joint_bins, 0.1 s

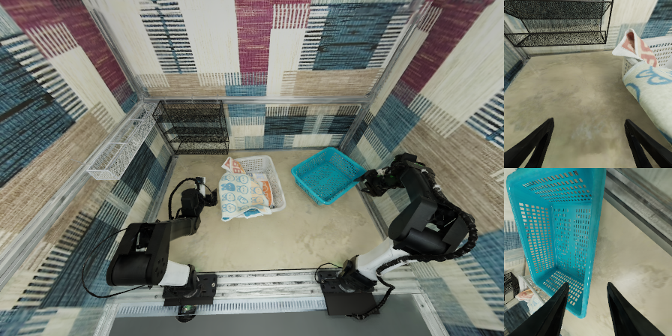R joints -33 100 83 -56 -24 24, 358 -457 150, 43 19 -88, -71 -53 -46, 54. L joints -1 87 24 38 4 3, 389 286 91, 89 -8 -44, -10 -99 -2, 94. Camera -42 58 793, 63 -1 -78, -3 -100 -1

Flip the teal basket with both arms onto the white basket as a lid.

128 128 127 130 128 129 148 128 128 128 128 128 128 255
